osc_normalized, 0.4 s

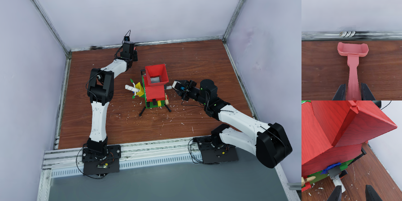R 269 -112 184, 70 66 -27, 68 -50 54, 29. L 601 125 85, 82 -2 -57, -2 -100 1, 18. Camera -199 45 936, 46 -2 -89, -9 -100 -2

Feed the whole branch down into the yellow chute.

[0.000, 0.000, 0.000, 0.000, 0.000, 0.000, 0.34, 0.006, -0.001, 0.001, -0.005, 0.001, 0.000, 1.00]
